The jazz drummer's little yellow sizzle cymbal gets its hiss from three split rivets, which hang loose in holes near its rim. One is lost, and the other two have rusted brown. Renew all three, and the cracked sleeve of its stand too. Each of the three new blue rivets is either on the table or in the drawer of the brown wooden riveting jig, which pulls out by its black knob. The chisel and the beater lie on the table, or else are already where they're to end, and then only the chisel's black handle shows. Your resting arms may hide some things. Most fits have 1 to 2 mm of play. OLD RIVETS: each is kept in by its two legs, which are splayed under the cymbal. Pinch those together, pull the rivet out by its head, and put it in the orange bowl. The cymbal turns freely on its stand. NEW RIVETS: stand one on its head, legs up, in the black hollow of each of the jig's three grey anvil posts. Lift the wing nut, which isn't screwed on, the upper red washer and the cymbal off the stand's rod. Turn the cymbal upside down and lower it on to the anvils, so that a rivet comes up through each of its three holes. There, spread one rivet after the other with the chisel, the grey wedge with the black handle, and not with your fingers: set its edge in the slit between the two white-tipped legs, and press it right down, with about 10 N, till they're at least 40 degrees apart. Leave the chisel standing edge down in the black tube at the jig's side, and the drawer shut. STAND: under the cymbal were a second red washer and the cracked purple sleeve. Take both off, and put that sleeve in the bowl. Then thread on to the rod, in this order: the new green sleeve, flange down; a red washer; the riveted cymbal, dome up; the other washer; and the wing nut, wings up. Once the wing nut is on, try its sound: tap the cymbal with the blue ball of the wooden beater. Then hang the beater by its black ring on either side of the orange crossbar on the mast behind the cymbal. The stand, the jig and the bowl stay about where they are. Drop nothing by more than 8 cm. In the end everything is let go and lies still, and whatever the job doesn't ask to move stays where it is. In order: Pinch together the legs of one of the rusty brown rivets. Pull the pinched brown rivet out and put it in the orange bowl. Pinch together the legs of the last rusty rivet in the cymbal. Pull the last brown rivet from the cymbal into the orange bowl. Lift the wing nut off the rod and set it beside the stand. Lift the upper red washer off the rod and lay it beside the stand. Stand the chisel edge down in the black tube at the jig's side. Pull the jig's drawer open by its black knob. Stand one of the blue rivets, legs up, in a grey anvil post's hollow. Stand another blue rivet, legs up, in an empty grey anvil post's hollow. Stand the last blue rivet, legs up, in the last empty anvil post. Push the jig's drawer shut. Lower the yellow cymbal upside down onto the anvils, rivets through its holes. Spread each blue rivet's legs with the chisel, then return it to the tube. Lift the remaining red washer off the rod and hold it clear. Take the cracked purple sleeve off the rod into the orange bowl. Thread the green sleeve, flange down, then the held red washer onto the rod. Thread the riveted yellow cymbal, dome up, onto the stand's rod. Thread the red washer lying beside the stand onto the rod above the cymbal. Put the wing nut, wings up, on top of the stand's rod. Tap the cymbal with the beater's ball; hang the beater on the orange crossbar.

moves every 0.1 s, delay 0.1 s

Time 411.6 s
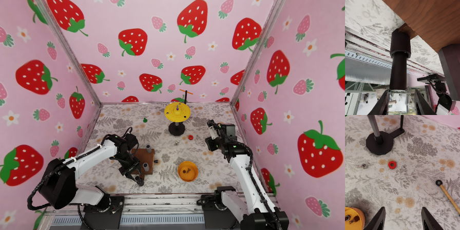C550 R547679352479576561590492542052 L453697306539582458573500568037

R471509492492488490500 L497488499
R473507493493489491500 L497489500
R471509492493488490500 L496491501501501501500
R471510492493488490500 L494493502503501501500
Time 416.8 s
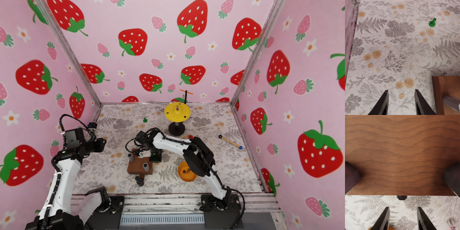C550 R475711337500600500503500600040 L399678351505573568600497496037

L497491515511504503500
L498492513509504502500
L498492512509503502500
L498492512508502502500
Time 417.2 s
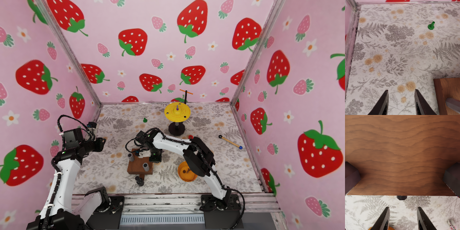C550 R475711337500600500503500600040 L399677352506571570600498494037

L498493512508502502500
L498493510507501502500
L498493509506501501500
L498494506505500501500
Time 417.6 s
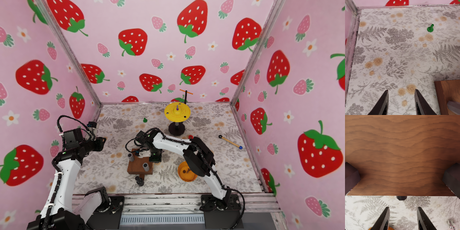C550 R475711337500600501503499600040 L399677353507568573600499492037

L499495504503500501500
L499498502
hold
hold
